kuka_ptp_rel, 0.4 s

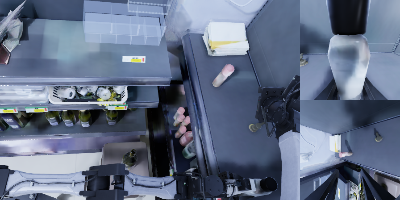R joints -8 92 86 -37 3 65, 453 -380 256, 71 -15 -68, -69 -31 -65, 54. L joints -75 177 153 25 0 -2, 201 -439 89, 26 -97 0, -97 -26 3, 43. Camera 4 0 828, 48 -4 -88, 25 -95 18

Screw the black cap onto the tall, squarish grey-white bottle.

R: PTP_REL {A1 0.19, A2 -0.08, A3 -0.22, A4 0.32, A5 0.44, A6 -0.05}
R: GRIP(54.4)
L: PTP_REL {A1 0.03, A2 2.73, A3 3.38, A4 -0.65, A5 -0.07, A6 0.07}
L: GRIP(0.0)
